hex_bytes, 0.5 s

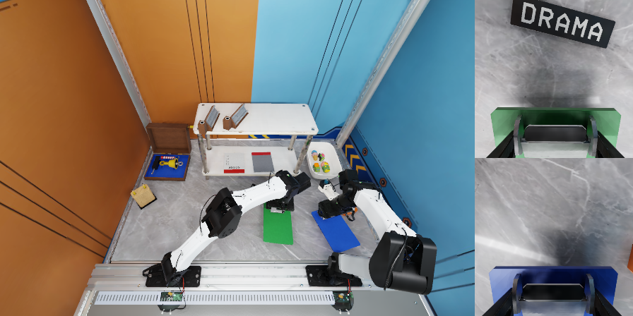R 396 781 372, -7 98 17, 96 2 28, 68. L 189 797 402, 3 98 17, 99 -1 -11, 68. Camera 863, 1 76 65, 100 -1 0

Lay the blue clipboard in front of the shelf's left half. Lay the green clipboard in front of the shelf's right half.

7FE8018047FA7FF7F76C97CB83D9378188147866D1
